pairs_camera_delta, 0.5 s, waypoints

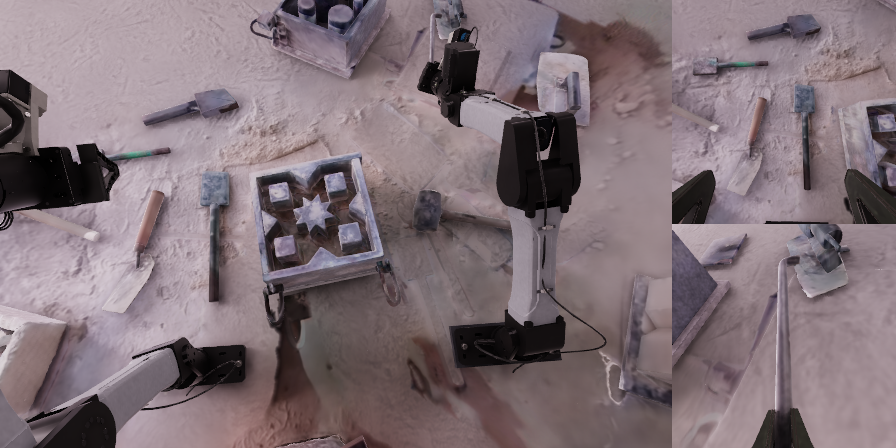R 249 -391 883, -5 -64 77, 96 18 21, 11. L -348 -67 463, -4 -23 97, 99 -10 2, 92. Camera 773, 0 -28 -96

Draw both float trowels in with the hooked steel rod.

R: position x=+1 y=+10 z=+9 rotation rx=-0.8 ry=+0.0 rz=+0.0 grip=-11 | L: position x=+0 y=+0 z=+0 rotation rx=+0.1 ry=+0.0 rz=+0.0
